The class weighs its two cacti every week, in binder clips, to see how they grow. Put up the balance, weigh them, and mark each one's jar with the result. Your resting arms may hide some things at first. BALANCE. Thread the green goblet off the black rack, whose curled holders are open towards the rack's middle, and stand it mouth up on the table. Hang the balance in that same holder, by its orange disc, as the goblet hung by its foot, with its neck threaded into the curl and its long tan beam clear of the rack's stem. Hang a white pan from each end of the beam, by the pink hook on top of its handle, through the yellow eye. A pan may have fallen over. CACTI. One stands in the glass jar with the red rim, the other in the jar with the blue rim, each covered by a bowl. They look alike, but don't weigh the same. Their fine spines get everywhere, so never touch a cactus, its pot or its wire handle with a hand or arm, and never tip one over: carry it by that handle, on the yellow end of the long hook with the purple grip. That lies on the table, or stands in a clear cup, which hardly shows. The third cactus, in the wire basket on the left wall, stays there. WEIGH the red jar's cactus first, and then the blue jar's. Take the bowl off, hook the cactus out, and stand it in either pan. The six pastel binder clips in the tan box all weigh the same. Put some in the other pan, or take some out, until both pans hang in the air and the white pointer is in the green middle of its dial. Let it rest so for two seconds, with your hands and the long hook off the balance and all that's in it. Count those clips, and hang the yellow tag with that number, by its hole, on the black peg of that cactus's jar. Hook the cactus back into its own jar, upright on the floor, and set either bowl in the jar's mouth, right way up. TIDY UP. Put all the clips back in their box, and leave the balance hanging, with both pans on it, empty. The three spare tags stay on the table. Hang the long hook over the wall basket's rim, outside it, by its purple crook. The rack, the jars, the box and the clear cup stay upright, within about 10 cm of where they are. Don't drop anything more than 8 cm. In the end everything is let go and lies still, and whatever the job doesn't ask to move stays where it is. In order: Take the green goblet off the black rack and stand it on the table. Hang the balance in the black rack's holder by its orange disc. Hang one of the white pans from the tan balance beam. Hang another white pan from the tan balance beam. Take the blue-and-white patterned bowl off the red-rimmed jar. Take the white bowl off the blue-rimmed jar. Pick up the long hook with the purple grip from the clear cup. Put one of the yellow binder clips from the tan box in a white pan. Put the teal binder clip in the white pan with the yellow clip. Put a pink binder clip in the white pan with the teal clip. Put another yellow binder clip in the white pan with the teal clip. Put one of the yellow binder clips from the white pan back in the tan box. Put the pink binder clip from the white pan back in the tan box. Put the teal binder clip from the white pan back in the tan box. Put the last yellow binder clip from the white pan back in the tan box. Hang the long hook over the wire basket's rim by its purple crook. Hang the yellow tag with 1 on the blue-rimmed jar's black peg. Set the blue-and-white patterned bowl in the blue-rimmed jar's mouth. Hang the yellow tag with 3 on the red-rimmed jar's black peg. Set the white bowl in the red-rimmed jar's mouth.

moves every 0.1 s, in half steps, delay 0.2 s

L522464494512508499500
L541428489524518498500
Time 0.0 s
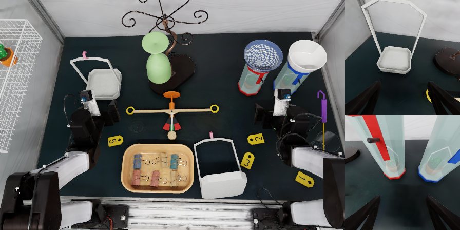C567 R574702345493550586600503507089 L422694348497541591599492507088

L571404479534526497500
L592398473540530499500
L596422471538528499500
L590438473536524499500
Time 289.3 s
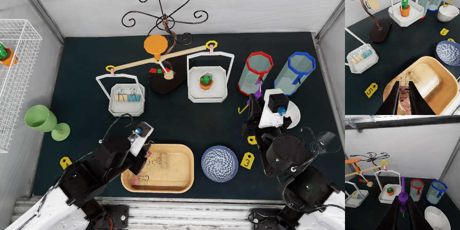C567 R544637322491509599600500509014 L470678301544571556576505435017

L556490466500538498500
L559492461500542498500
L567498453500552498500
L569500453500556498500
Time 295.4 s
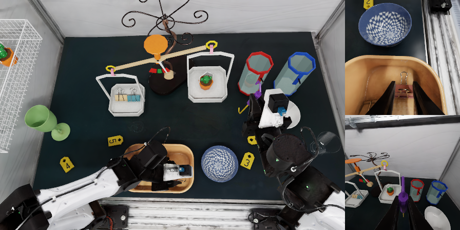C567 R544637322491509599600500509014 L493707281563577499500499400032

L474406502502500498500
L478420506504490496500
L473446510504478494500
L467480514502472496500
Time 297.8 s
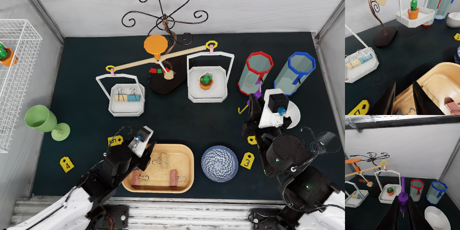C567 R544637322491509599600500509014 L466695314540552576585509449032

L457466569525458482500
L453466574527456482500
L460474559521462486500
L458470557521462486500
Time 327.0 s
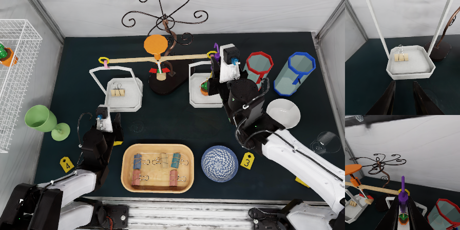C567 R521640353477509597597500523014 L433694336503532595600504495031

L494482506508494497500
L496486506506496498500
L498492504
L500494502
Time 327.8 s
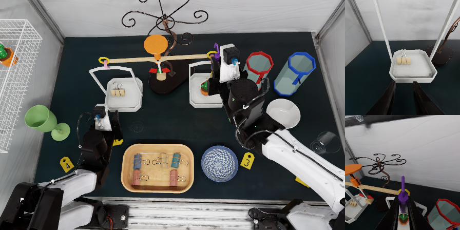C567 R521640353477509597597500523014 L432692337500528596600503499031

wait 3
R500488496
R502476494
R502460494
R502444494
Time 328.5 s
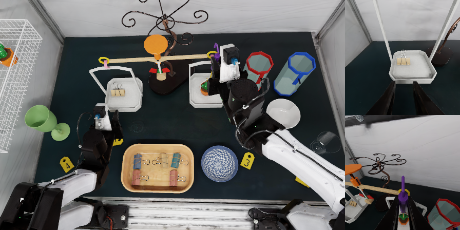C567 R521640353477510597597500523014 L432692337500528596600503499031

R501434492
R501432490
R503430490
R501428488
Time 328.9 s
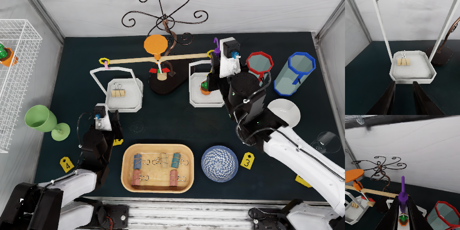C567 R520633354477510597597500523014 L432692337500529596600503499031

R501428486
R501430486
R500438478
R502446472
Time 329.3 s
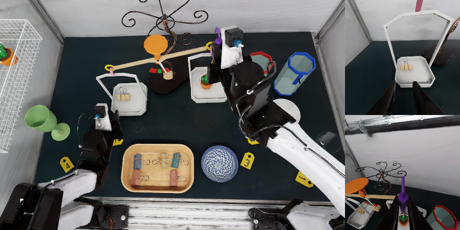C567 R520623354477509597597500523014 L432692337500529596600503499031

R508466451
R517476435
R526476416
R529482410
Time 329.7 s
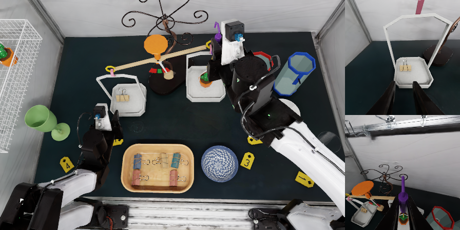C567 R519618350475510596597500525014 L432692337500529596600503499031

R528486416
R526488424
R536484439496508498490
R546482448492512497490
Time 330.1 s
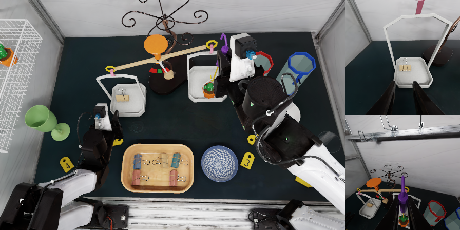C567 R522614337474507596597500526014 L432692337500529596600503499031

R567484481490518497490
R581478506488520499490
R565480511492516501490
R565482517492516503490
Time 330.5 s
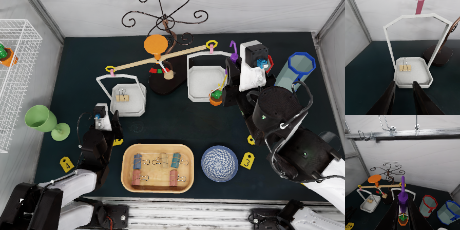C567 R529611333480512597598499521014 L432692337500529596600503499031

R560486522490514501490
R552486520490510501490
R558482528492512503490
R558484528490510503490
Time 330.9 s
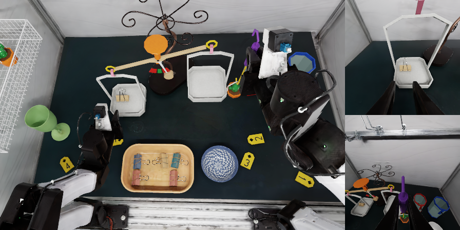C567 R541608338491515598600499510014 L432692337500529596600503499031

R546488523492508503490
R552486524492510503490
R556484526492510503490
R546484523494506502490
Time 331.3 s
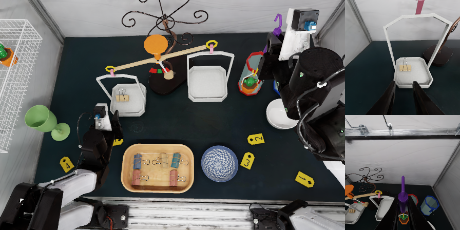C567 R550605343498519598600499503014 L432692337500529596600503499032

R554484526494508502490
R554484526494508502490
R542484523496506500490
R552484526496506500490
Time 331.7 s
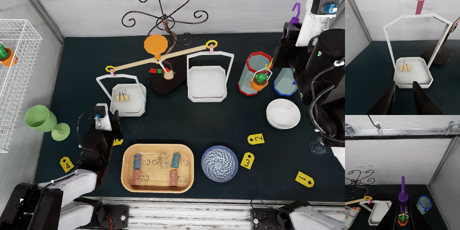C567 R559602348503522598600500497014 L432692337500529596600503499032

R556486528496506500490
R546484523
R550486526496506500490
R552486528496504500490
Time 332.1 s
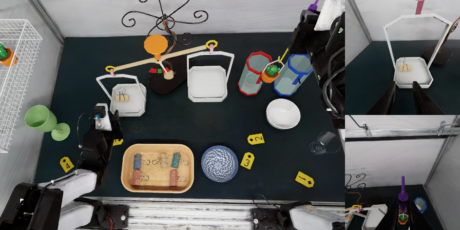C567 R570600354510523597599500490014 L432692337500529596600503499032

R544486525
R554494528496504500490
R554496530496504498490
R542492527
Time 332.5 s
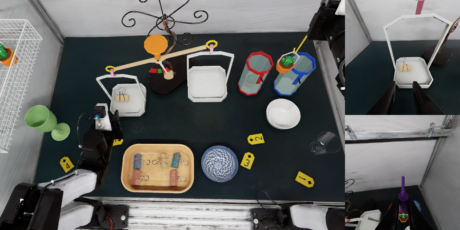C567 R580598359514525596599501485014 L432692337500529596600503499032

R546500527498502500490
R544502525
R544500527500500500490
R529498518
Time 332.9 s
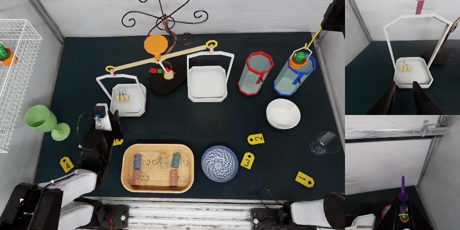C567 R588599364517526595598500483014 L432692337500529596600503499032

R517502515
R515500511
R517498513
R519498515
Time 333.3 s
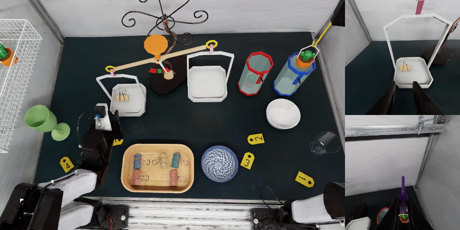C567 R593600367517528595598500482014 L432692337500529596600503499032

R515496515
R511492513506498498490
R513488511508498497490
R513488513508498497490
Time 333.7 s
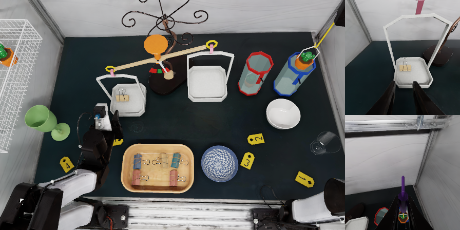C567 R597603368517530594598501482014 L432692337500529596600503499032

R511488511508498499490
R507490512506498500490
R501488508
R500486506506500498490
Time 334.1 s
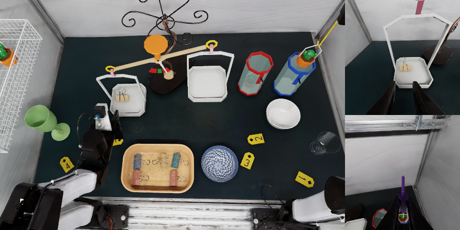C567 R598603369517529594598501482014 L432692337500529596600503499032

R500482504506500498490
R500482502508500497490
R500484502506500498490
R500490500
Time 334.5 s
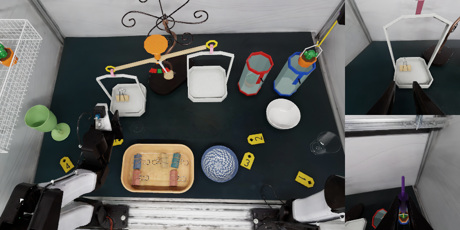C567 R599603370517528594598501483014 L432692337500529596600503499032

R500496500
hold
hold
hold
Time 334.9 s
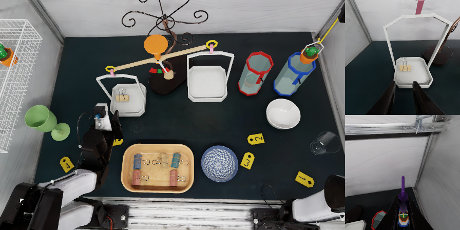C567 R599602370517527595598500483014 L432692337500529596600503499032

hold
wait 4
R500514500 L500512522502500498500
R500528500 L499524544502500494500
R502546500 L501532562502500494500
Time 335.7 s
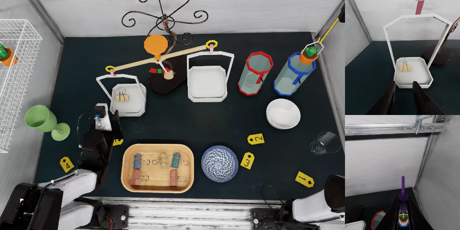C567 R599601370517526595598500483014 L433692338501528596600503499032

R502550496 L503524568506500494500
R499540492 L503510572512500493500
R501532490508500499490 L506512574512500493500
R501534490510500499490 L503516570510500495500
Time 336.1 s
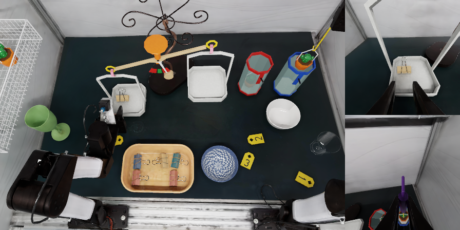C567 R599614371516531594598500483014 L434699349502530595600501497032

R501540492510500499490 L501520564508500495500
R502548494510500499490 L498518554506500496500
R500552496510500499490 L496520548
R500556496510500499490 L495520540
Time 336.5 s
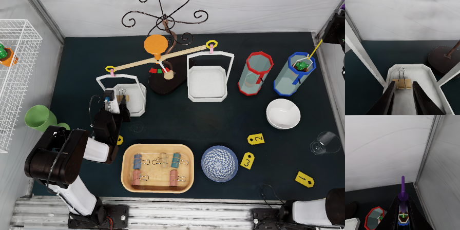C567 R599623371517531594598500483014 L436702359503527596600500497032

R500558496510500499490 L495522538
R500552498510500499490 L494524533
R500546498512500499490 L494526529
R500534500512500499490 L491528517
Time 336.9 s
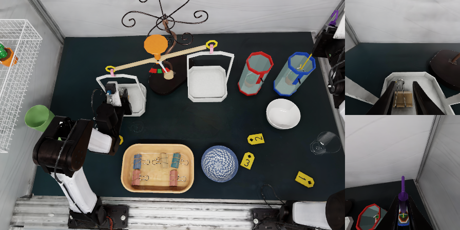C567 R599638371516532593598500483014 L436702366504524597600499497032

R500530500510500499490 L490528505492498499500
R500524500510500499490 L490528497492498499500
R500526500508500499490 L492528497492498499500
R500534498 L492528497492498499494
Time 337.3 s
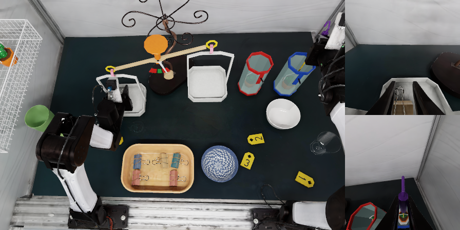C567 R599644372517528594598500483014 L436702369504523597600499496032

R500536498 L492528497492498499494
R500528498 L492524497492500501488
R500522498 L498522494492500501488
R500520498 L502522494494502500488
